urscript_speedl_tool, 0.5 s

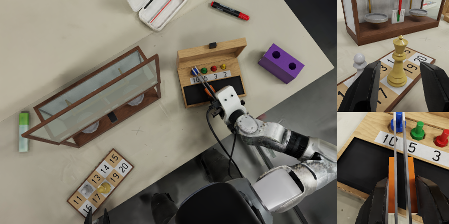R 132 910 214, -45 56 69, 83 -2 56, 22. L -182 872 -109, 2 9 100, 100 -3 -2, 33. Camera 952, 0 98 18, 100 0 0

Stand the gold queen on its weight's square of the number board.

speedl(in_tool([-0.009, 0.000, 0.004, 0.00, 0.00, 0.00]), a=5) # right
rq_move(255) # right
speedl(in_tool([0.000, 0.000, 0.000, 0.00, 0.00, 0.00]), a=5) # left
rq_move(151) # left
